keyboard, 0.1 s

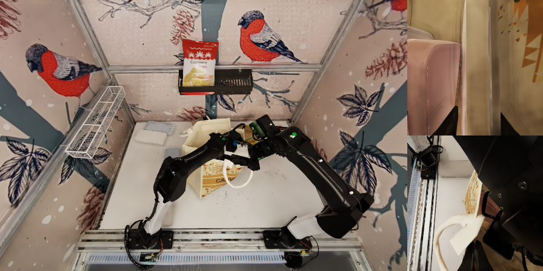R 118 587 343, -64 77 4, 3 -3 100, 4. L 125 771 420, 27 96 1, 78 -21 -60, 39. Camera 887, -1 77 64, 100 1 0

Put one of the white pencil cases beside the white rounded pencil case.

R> x4 L> x6
